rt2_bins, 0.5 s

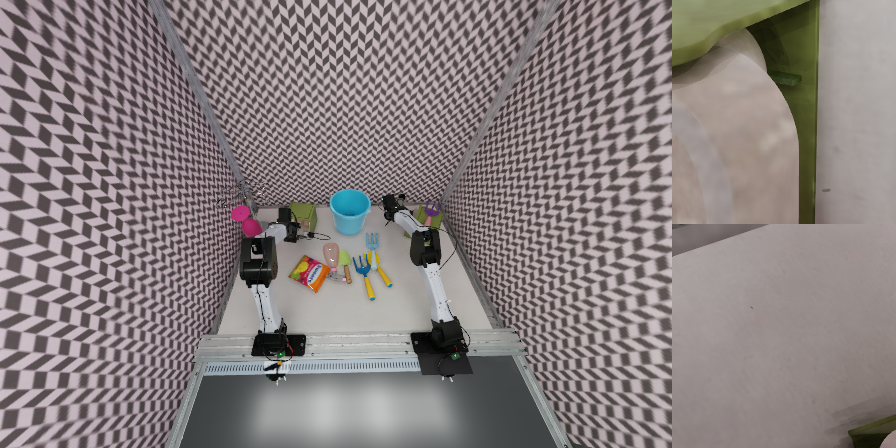R 627 -308 44, 51 -63 -58, -56 -76 33, 93. L 509 290 46, 54 -11 -84, -82 16 -55, 25. Camera -122 75 875, 64 0 -77, -1 -100 -2

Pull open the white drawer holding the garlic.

0 136 136 138 174 93 110 0 108 129 128 128 129 128 189
